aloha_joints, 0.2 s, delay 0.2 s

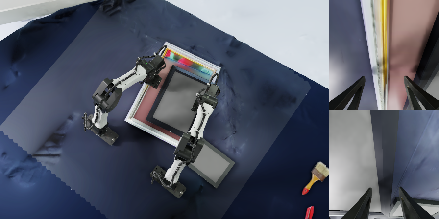R joints 12 126 101 -67 0 1, 408 -143 60, -2 0 -100, 19 -98 -1, 55. L joints -8 116 83 -56 0 -18, 374 181 45, 2 0 -100, 18 -98 0, 82. Camera 116 -121 1474, 13 10 -99, 60 -80 0
[-0.131, 2.022, 1.440, -0.971, -0.006, -0.315, 0.87, 0.212, 2.194, 1.771, -1.169, -0.006, 0.017, 0.58]

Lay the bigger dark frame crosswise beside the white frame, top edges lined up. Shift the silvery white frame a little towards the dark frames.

[-0.131, 2.066, 1.438, -0.954, -0.008, -0.315, 0.89, 0.211, 2.199, 1.732, -1.116, -0.005, 0.014, 0.58]
